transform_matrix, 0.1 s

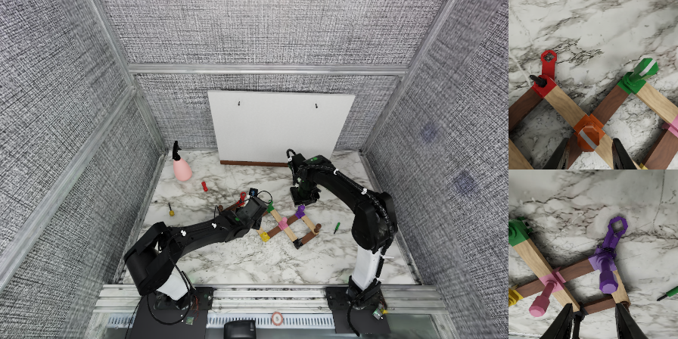R 324 -137 116, 0 0 -100, 16 -99 0, 40. L 292 67 89, 63 -17 -76, -25 -97 0, 39. Camera -124 59 886, 64 0 -77, 0 -100 0
right matrix: 0.988 0.155 -0.002 0.324 0.155 -0.988 0.003 -0.137 -0.002 -0.003 -1.000 0.116; gripper: 0.040
left matrix: 0.738 -0.251 0.626 0.292 -0.188 -0.968 -0.166 0.067 0.648 0.005 -0.762 0.089; gripper: 0.039

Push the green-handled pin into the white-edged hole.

right matrix: 0.914 0.406 0.015 0.322 0.406 -0.914 0.008 -0.158 0.017 -0.001 -1.000 0.116
left matrix: 0.730 -0.243 0.639 0.299 -0.189 -0.970 -0.153 0.067 0.657 -0.009 -0.754 0.078; gripper: 0.040
